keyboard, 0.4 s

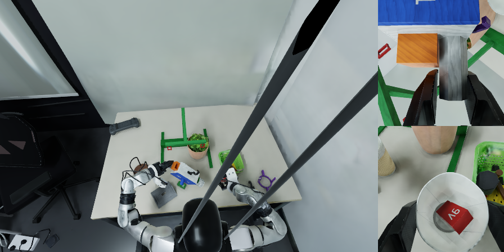R 172 896 360, -33 59 73, 92 4 38, 67. L -102 788 393, 69 34 64, -61 75 26, 24. Camera 1023, -1 78 62, 100 1 0

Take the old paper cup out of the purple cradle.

R> a16 f19 w5 k1 q1 l2 x2 L> x24
